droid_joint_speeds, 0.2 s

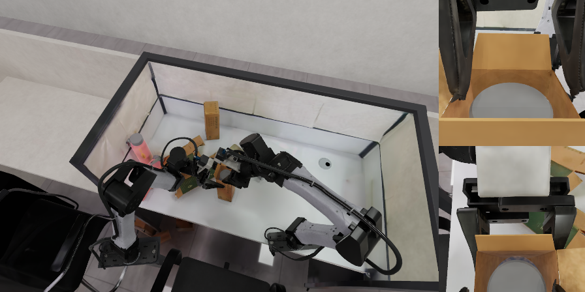R joints 38 69 62 -47 -20 -21, 209 -69 218, 22 62 -75, 92 -38 -5, 53. L joints -37 115 47 70 77 -3, 217 -58 165, -39 -92 1, -92 39 2, 61. Camera -118 -24 982, 50 -3 -86, -7 -100 -1

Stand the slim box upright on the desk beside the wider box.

[0.03, 0.16, 0.67, -0.58, 0.04, -0.01, 0.27, 0.00, 0.00, 0.00, 0.00, 0.00, 0.00, 0.45]
